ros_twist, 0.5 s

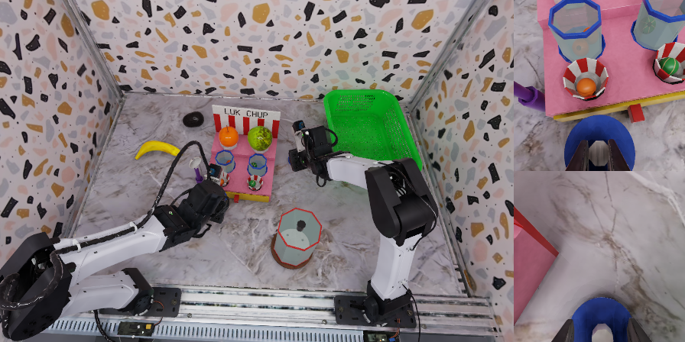R 467 -114 35, 62 24 -74, 37 -93 1, 40. L 271 130 90, 71 -17 -68, -26 -97 -3, 15. Camera -102 14 843, 53 0 -85, 4 -100 2

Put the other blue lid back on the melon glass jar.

right_twist: {linear: {x: -0.001, y: 0.001, z: 0.000}, angular: {x: 0.00, y: 0.00, z: 0.00}}
right_gripper: {position: 0.040}
left_twist: {linear: {x: 0.095, y: -0.014, z: 0.059}, angular: {x: -0.04, y: -0.07, z: 0.34}}
left_gripper: {position: 0.007}
